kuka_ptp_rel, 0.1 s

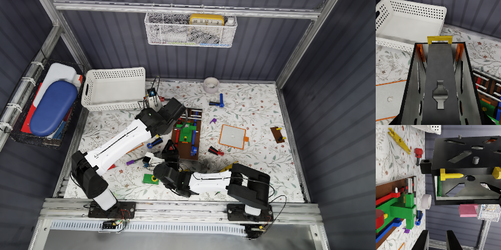R joints 75 103 53 27 67 -70, 255 54 165, 98 11 -16, 16 5 99, 21. L joints -45 98 96 -61 -47 -54, 363 114 254, 73 28 -63, 37 -93 0, 64. Camera -100 -15 981, 48 -1 -88, 2 -100 2

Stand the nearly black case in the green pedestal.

R: PTP_REL {A1 -0.53, A2 -2.13, A3 -1.58, A4 -0.34, A5 -0.93, A6 1.79}
R: GRIP(20.6)
L: GRIP(23.2)
